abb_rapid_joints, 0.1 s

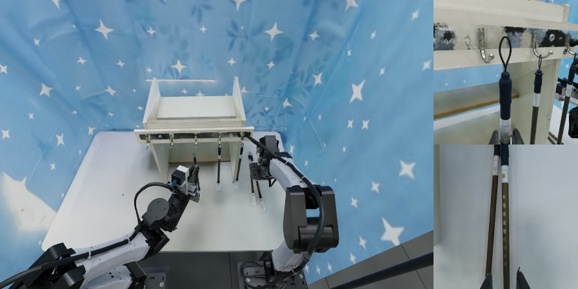R joints -1 91 59 -35 1 -1, 361 -234 85, 40 -1 -92, 1 -100 1, 18. L joints -46 64 17 57 -19 3, 281 21 257, 88 -44 16, -45 -90 0, 10. Camera -120 -27 849, 65 -4 -76, -5 -100 1
T_ROB_R: MoveAbsJ [-0.7,91.2,59.5,-35.3,0.7,-1.3], vmax, fine, tool0;
T_ROB_R: g_MoveTo 17.9;
T_ROB_L: MoveAbsJ [-45.8,64.1,16.6,56.6,-18.6,3.2], vmax, fine, tool0;
T_ROB_L: g_MoveTo 9.6;

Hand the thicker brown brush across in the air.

T_ROB_R: MoveAbsJ [-1.0,96.7,59.4,-34.3,0.4,-1.5], vmax, fine, tool0;
T_ROB_R: g_MoveTo 17.4;
T_ROB_L: MoveAbsJ [-43.2,67.4,17.1,58.6,-15.6,2.8], vmax, fine, tool0;
T_ROB_L: g_MoveTo 0.0;
